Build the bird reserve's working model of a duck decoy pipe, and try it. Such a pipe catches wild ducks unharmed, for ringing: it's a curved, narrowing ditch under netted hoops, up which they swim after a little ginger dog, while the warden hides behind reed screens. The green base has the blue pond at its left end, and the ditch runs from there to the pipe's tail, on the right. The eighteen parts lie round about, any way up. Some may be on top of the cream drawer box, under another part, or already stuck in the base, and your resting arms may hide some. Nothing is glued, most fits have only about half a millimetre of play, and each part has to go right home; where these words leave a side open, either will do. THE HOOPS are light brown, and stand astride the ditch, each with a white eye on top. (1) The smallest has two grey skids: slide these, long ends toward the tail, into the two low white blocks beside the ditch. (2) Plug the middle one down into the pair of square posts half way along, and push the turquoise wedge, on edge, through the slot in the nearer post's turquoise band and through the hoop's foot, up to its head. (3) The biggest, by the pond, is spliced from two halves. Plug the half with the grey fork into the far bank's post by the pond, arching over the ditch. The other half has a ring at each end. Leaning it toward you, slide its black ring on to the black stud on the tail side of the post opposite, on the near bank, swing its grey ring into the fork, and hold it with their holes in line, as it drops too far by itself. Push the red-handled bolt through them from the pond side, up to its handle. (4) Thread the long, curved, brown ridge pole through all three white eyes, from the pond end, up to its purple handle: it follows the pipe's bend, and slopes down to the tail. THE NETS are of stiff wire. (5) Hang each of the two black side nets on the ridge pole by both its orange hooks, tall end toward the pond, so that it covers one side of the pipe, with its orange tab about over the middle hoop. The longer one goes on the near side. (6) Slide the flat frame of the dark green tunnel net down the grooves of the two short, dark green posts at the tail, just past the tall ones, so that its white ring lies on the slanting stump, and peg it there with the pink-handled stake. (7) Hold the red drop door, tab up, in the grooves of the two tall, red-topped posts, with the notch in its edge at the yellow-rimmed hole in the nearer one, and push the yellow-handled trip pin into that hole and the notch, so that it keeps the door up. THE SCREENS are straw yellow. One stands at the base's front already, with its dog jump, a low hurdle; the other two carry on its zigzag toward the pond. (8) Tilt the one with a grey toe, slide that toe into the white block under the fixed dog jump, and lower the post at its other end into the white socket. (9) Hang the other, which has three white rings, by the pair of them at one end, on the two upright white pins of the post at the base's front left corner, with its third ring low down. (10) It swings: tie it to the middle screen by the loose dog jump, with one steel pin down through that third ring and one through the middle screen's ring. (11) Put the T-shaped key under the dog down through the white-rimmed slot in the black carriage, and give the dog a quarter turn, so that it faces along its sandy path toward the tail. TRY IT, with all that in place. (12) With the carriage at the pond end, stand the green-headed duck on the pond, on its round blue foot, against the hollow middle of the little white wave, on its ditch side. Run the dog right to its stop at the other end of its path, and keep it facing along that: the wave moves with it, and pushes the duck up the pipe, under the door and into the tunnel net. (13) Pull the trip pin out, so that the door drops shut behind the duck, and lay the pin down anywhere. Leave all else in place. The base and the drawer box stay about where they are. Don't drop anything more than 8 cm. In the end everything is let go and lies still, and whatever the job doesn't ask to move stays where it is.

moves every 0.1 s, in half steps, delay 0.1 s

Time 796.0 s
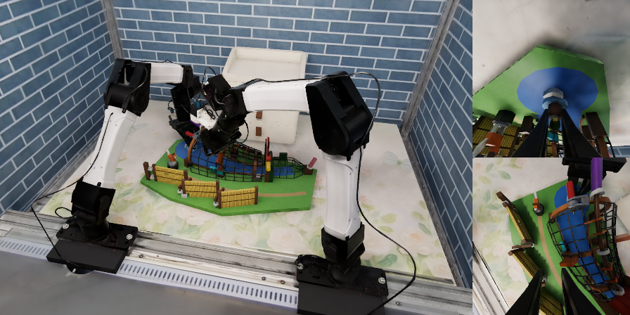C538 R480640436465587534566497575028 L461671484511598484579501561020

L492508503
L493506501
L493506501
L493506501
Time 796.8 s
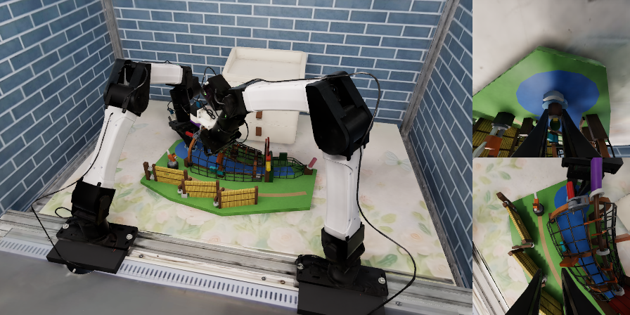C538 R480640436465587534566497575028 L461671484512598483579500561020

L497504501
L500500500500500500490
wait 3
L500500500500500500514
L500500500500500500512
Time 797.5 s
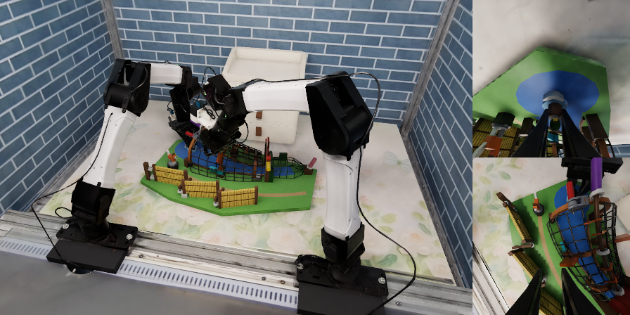C538 R480640436465587534566497575028 L461671484513598483579500561020

L500500500500500500511
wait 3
L495482496497500501500
L491468492495500502500
L487446499495502502500
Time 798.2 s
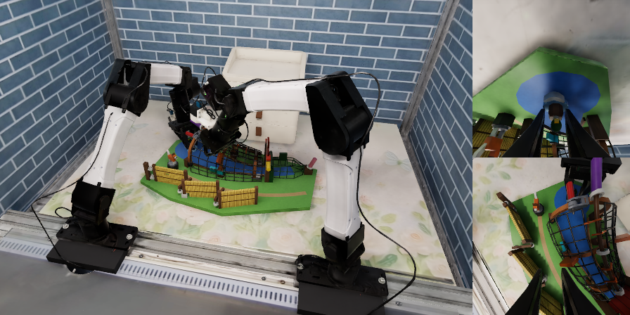C538 R480640436465587534566497575028 L460671483512598482579501561031

L486426507497504501500
R489502506 L466408522511510496500
R476506511499502497500 L445402526518514493500
R450508524 L417394521527518494500
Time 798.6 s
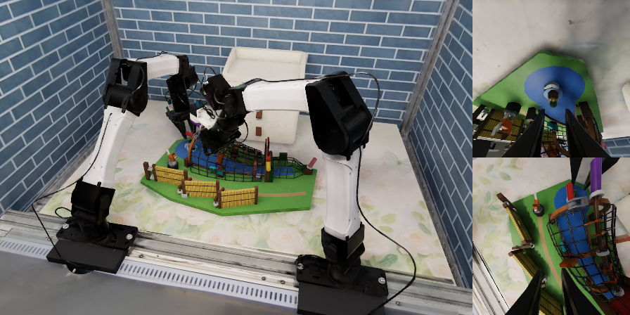C538 R478640438464587535566497575028 L457662487514598484581498559031

R432514532 L400370524541520491500
R412524532 L391352514551524494500
R402532530 L388354506554526495500
R407540527496502498500 L390370498554528502500
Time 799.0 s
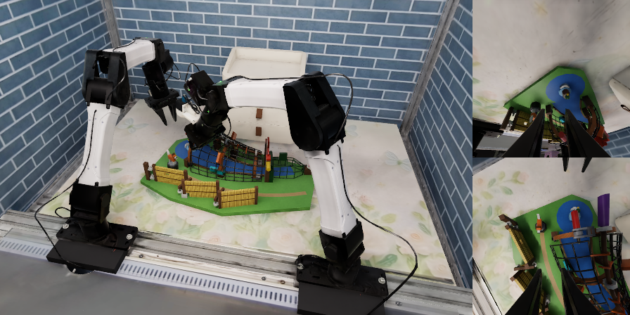C538 R466641445464586536566496575028 L442648490516599498583488554031

R415544524498500499500 L390386492552528505500
R447546512 L391396481552530510500
R469542506 L390396472555530515500
R490528498 L392394462558530521500
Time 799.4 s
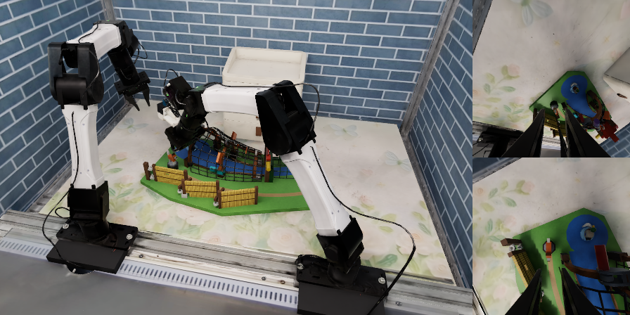C538 R453648450463586535565497576028 L420631486515597519589479540031

R493512497 L393394456561530526500
R493502497 L397400447559530534500
R493502497 L396404442559530541500
R494502498 L409416434553526545500
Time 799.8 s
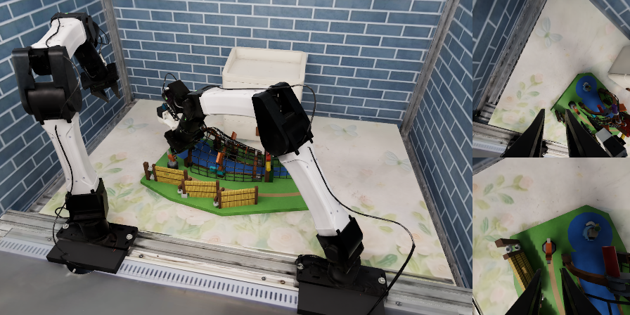C538 R453650450464587535565497576028 L402618475505591540595483527031

R493504495 L417426429547522547500
R495504496 L441440444538516538500
R495504496 L458450460530510531500
R498504499 L478462490524508521500
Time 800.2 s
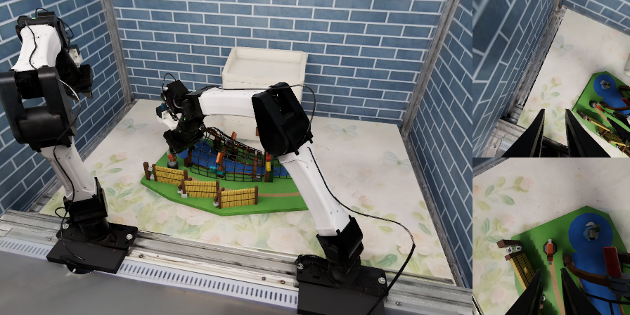C538 R452649449464586535565497576028 L391612463494585553598495520031

R502504501 L489472506519506512500
R502504501 L494474513516506509500
L496474514517504507500
L498474514515502506500
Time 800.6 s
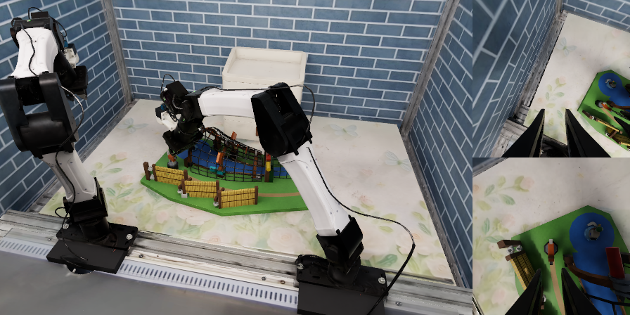C538 R452650449464586535566497575028 L389611461491583555598499517031

L499474513515502505500
L498476510514502504500
L499480506512502503500
L500488504506500501500
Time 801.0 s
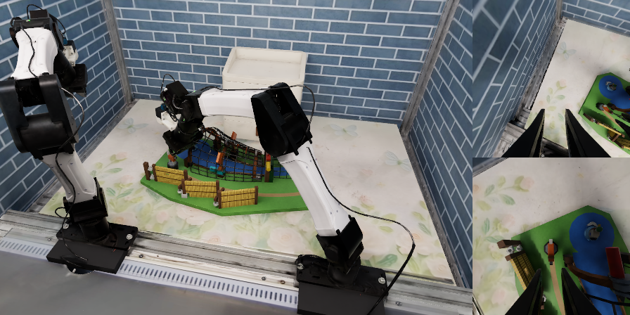C538 R452650449464586535566497575028 L389608462489580560599500517031

L503496503
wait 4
R496510505
R492522509
R492520509
